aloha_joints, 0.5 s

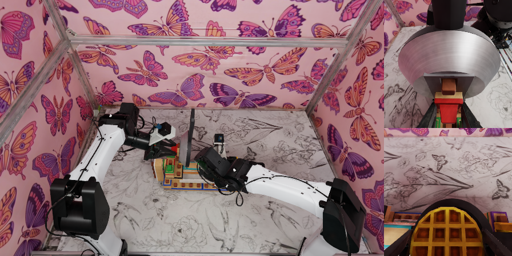R joints 54 96 72 -32 37 43, 320 -25 162, 74 2 -67, 2 -100 -1, 83. L joints -5 95 85 -67 60 81, 313 128 247, 3 -88 -48, -100 2 -9, 31. Camera -116 71 879, 64 -1 -77, 0 -100 1
[-0.095, 1.653, 1.477, -1.178, 1.055, 1.415, 0.33, 0.943, 1.682, 1.255, -0.555, 0.647, 0.749, 0.88]

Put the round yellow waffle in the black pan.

[-0.095, 1.653, 1.477, -1.178, 1.055, 1.415, 0.31, 0.965, 1.742, 1.290, -0.632, 0.747, 0.925, 0.73]
